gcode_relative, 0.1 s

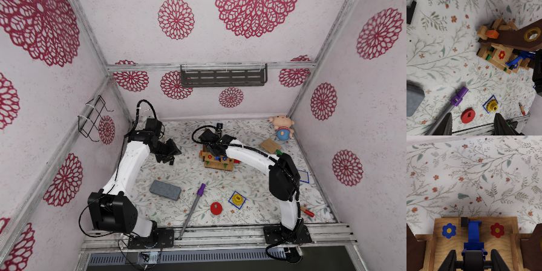R 409 -24 164, 69 -15 -71, -20 -98 1, 31. L 310 189 223, 26 -46 -85, 29 -80 53, 41. Camera -133 65 891, 64 -1 -77, -3 -100 -1

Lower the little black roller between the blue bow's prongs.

T1 G91 G1 X-0.6 Y-0.8 Z-2.4 A0.0 B0.0 C0.0 S0.0
T2 G91 G1 X0.0 Y0.0 Z0.0 A0.0 B0.0 C0.0 S40.5
